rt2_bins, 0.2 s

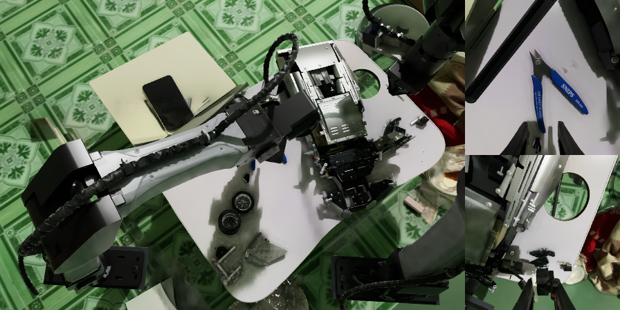R 374 -305 125, -2 0 -100, 73 -68 -1, 22. L 266 -33 66, 28 -5 -96, -17 -99 0, 32. Camera 59 -3 728, 26 4 -97, 4 -100 -2

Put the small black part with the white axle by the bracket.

0 137 111 122 127 129 115 255 127 128 128 128 127 128 169
